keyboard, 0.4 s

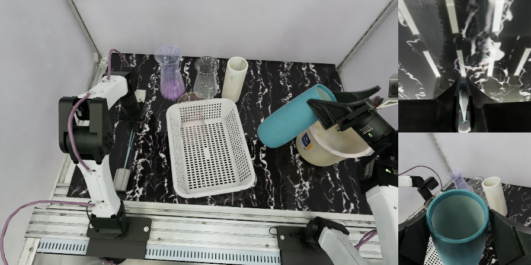R 302 443 322, -61 -17 78, 69 37 62, 75. L -242 782 407, 0 100 -2, 100 0 -9, 7. Camera 810, 1 89 45, 100 -2 0

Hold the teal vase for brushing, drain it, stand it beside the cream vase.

R> d40 f7 w10 k3 e8 j8 x41 L> r11 w3 z31
